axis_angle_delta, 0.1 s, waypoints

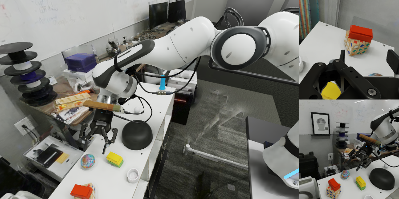R 675 300 132, -23 83 -50, 92 36 18, 70. Camera 356 477 633, 33 -70 -63, -90 -43 0

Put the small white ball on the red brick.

position: -0.7 -8.4 0.4; rotation: -0.52 -0.73 0.44 19.6; gripper: 7.0
